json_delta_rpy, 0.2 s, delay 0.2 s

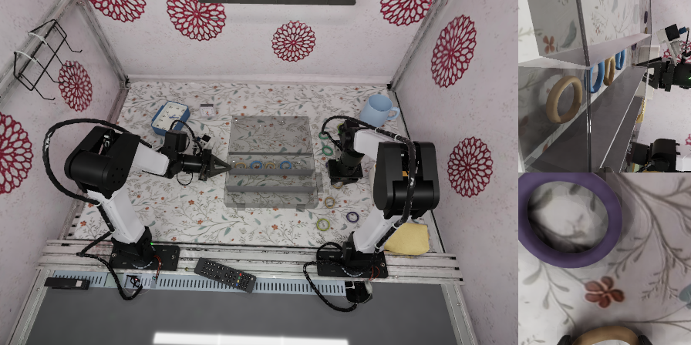R 272 -296 13, 0 0 -100, 1 -100 0, 37. L 290 81 54, 11 -94 -32, 3 -32 95, 0. Camera -178 -43 831, 50 2 -86, 3 -100 0

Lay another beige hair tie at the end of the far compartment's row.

{"right": {"position": {"x": 2.4, "y": 1.9, "z": 44.9}, "rotation": {"roll": -0.9, "pitch": 0.3, "yaw": 0.1}, "grip": 0.28}, "left": {"position": {"x": 0.7, "y": 0.5, "z": 0.0}}}
